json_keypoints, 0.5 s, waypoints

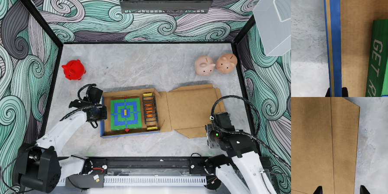R 149 -292 108, 28 -7 -96, -96 -8 -27, 42. L 250 244 51, 13 1 -99, 10 -99 0, 9. Camera 39 10 893, 35 0 -94, 0 -100 0
{"right": {"points": [116.0, -283.1, 223.4, 178.9, -289.5, 116.8, 119.5, -294.6, 100.0]}, "left": {"points": [234.6, 243.2, 170.2, 251.4, 229.9, 51.2, 248.5, 258.4, 51.1]}}

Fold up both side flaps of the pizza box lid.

{"right": {"points": [110.5, -284.3, 219.2, 174.3, -287.5, 112.9, 114.4, -293.7, 95.6]}, "left": {"points": [232.5, 243.7, 169.1, 250.2, 234.3, 50.4, 248.6, 254.2, 50.3]}}
